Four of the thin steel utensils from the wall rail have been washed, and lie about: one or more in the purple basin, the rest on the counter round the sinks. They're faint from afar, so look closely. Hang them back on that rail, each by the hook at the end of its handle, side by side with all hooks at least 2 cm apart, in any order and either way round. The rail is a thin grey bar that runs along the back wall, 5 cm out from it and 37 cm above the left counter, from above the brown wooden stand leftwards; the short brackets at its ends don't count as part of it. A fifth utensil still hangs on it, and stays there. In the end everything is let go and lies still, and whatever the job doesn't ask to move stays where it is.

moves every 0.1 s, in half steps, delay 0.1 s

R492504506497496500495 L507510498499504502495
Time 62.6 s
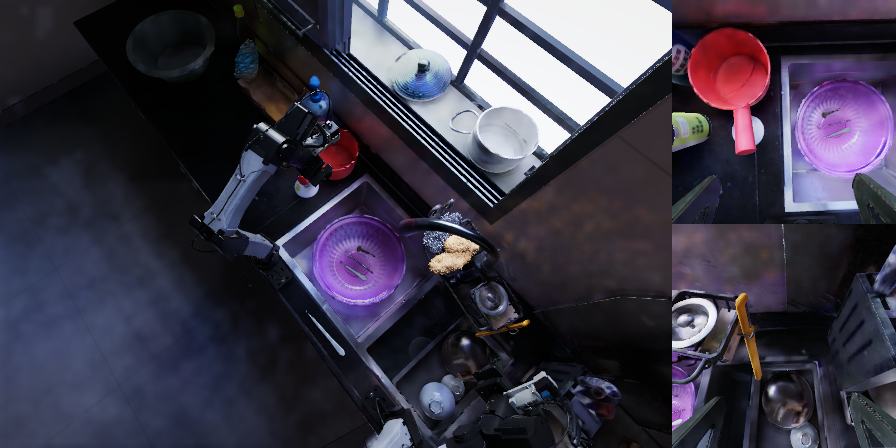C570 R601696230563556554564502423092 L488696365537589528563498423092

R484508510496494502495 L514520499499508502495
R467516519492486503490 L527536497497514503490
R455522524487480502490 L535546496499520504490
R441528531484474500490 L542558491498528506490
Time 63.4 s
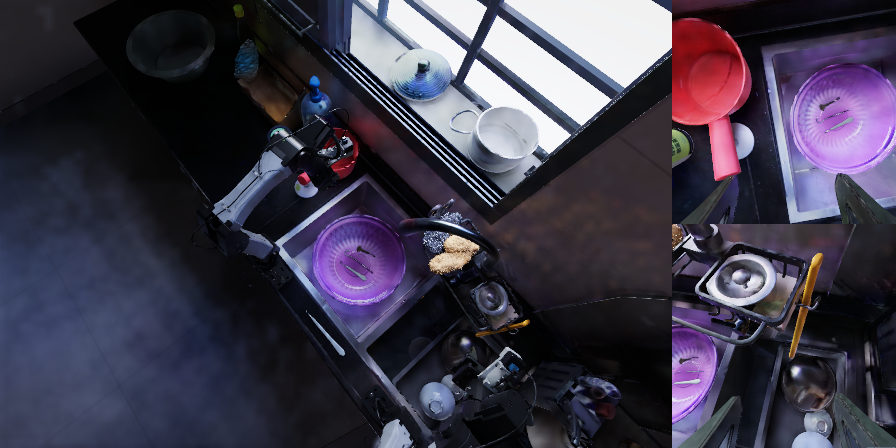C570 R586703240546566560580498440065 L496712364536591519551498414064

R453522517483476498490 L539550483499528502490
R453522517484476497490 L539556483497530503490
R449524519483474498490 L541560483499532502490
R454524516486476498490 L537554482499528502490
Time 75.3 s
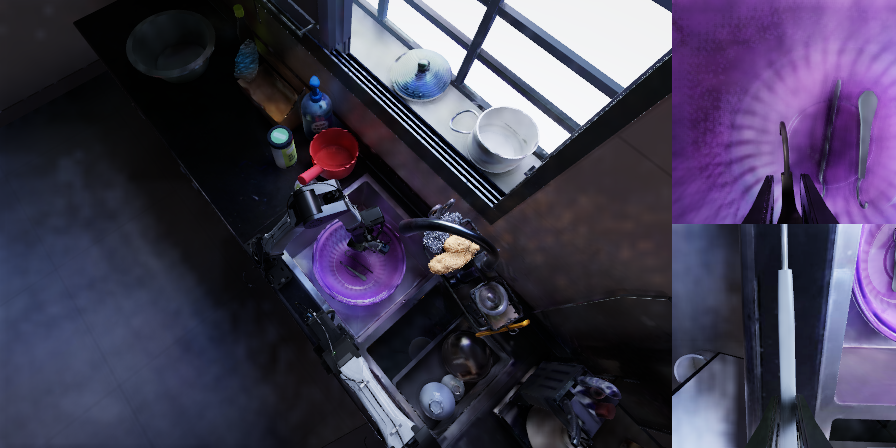C570 R496753249489599512574501568014 L529802334527594481451497413020

L502486504
L502488504
L503486505
L503486505
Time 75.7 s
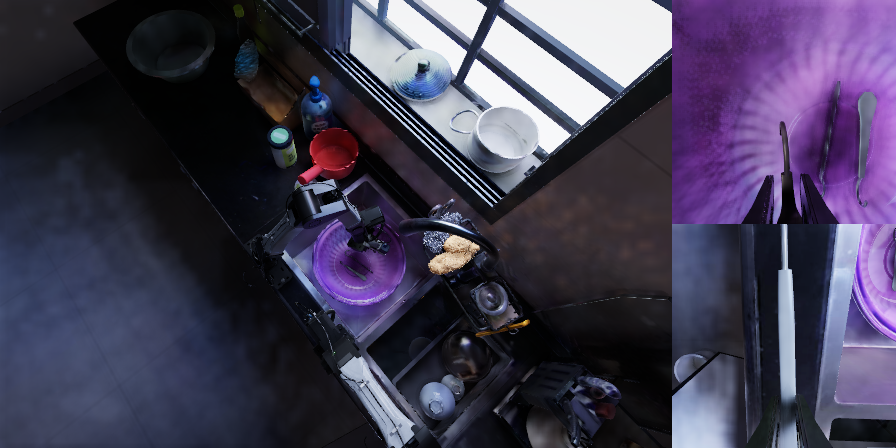C570 R496753249489599511574501568014 L528802334527594481451496413020

L503486505
L503486505
L503486505
L503488505
L502494504
hold
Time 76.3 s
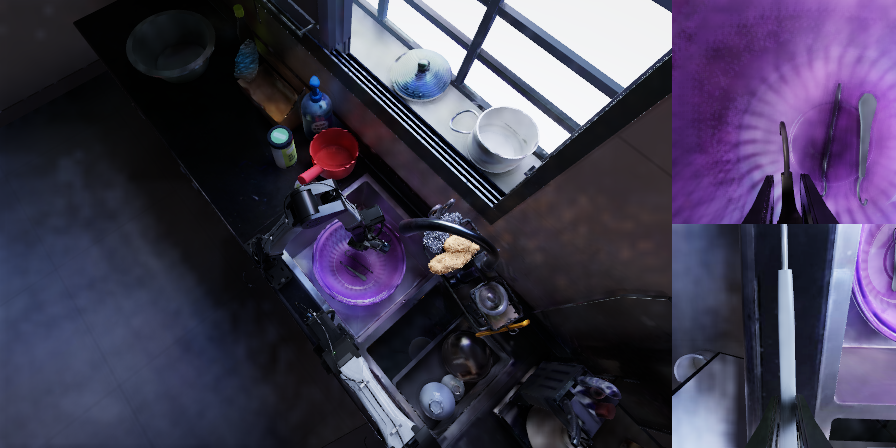C570 R496753249489599511574501568014 L529800334528594482451498413020

hold
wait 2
R499486502 L502486501
R497474503 L503474503
R491458513503506508500 L508444509501496496500
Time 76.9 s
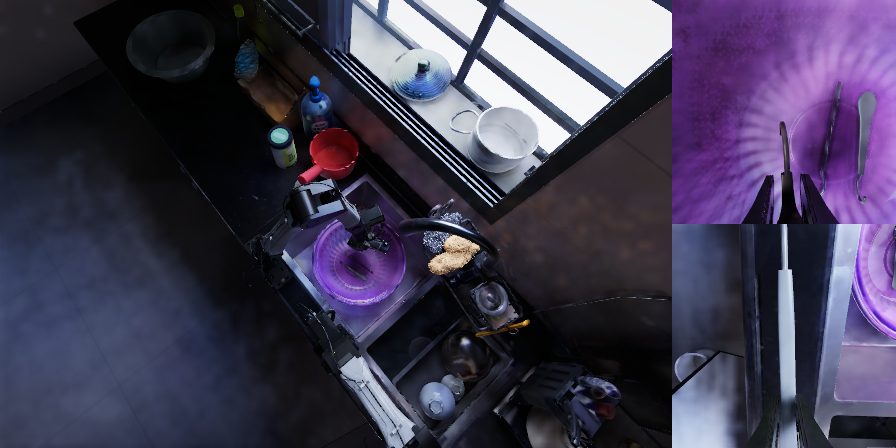C570 R496751249489599511574501568014 L528799334527595482451497413020

R486448519505510512500 L515422516502494491500
R484454518506514518500 L517410526502492489500
R484464521503518521500 L518410531502490486500
R486476517502520523500 L518414540502486483500
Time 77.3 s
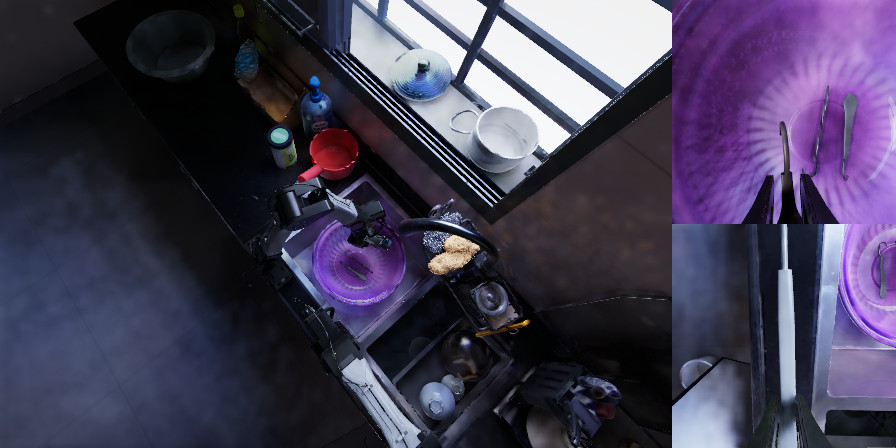C570 R494744252485598515576502565014 L528786335530594484453500412020

R485484514500514518500 L519438533500490484500
R484486512501514520500 L516436533500490484500
R483486517502516523500 L511432536498488485500
R483486520502520525500 L514416544498484477500
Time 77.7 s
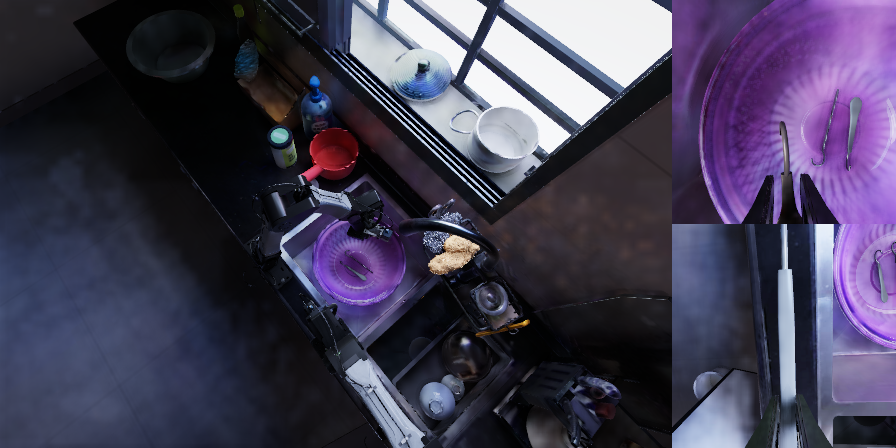C570 R492742255478596519580507560014 L528777341536592488459504409020

R488492511499516520500 L518430534497488479500
R489498509496514520500 L514432533497488479500
R489502509497516521500 L508432536496488480500
R489504512497518524500 L506420548497484476500
